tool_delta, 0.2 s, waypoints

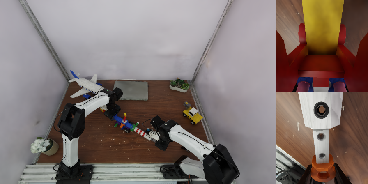R 151 837 257, 0 100 -2, 55 2 84, 36. L -168 835 454, -1 100 0, 53 1 85, 52. Camera 896, 0 78 63, 100 -1 0

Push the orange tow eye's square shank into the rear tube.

R509501500500501500487 L500500500500500500486
